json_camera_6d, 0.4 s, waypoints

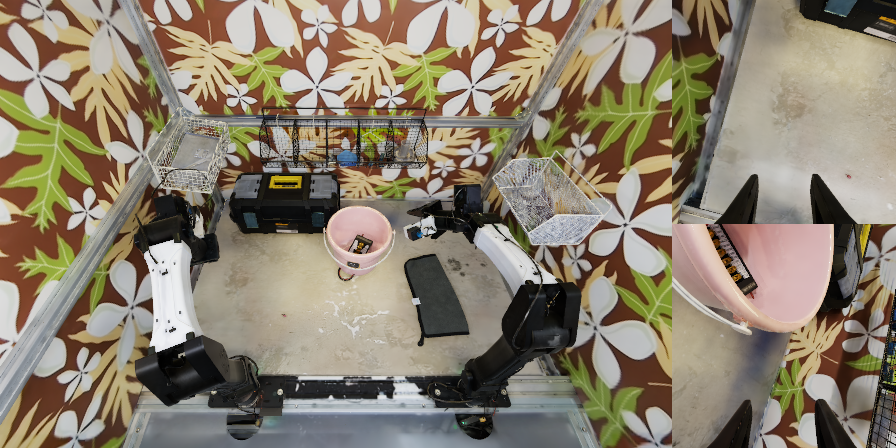R 246 -18 871, -59 -6 81, -30 -91 -29, 40. L -351 86 747, -11 28 96, 96 -20 17, 36. Camera 894, 0 -63 -78
{"right": {"position": [0.246, -0.018, 0.871], "rotation": [-0.753, 0.412, -0.514, -0.302, -0.909, -0.287], "gripper": 0.040}, "left": {"position": [-0.351, 0.086, 0.747], "rotation": [-0.239, -0.940, 0.244, 0.965, -0.202, 0.168], "gripper": 0.036}}

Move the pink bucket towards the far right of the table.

{"right": {"position": [0.163, 0.055, 0.823], "rotation": [-0.865, 0.333, -0.377, -0.441, -0.861, 0.253], "gripper": 0.040}, "left": {"position": [-0.351, 0.086, 0.747], "rotation": [-0.239, -0.940, 0.243, 0.965, -0.202, 0.168], "gripper": 0.037}}
